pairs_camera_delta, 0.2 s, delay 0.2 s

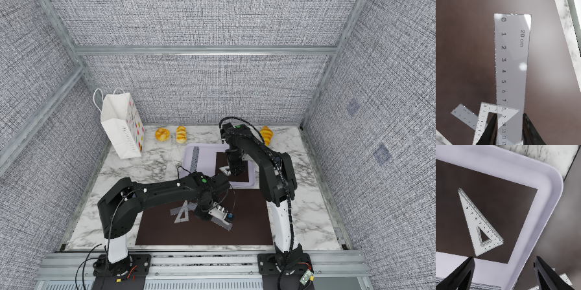R 78 110 935, 2 64 77, 21 75 -62, 69. L -34 292 821, 12 69 72, -47 68 -57, 27. Camera 876, 0 -64 -77

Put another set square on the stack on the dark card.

R: position x=-3 y=+3 z=-2 rotation rx=-0.4 ry=-1.3 rz=-1.5 grip=+1 | L: position x=-58 y=-92 z=+58 rotation rx=-2.0 ry=-31.5 rz=-38.1 grip=-11
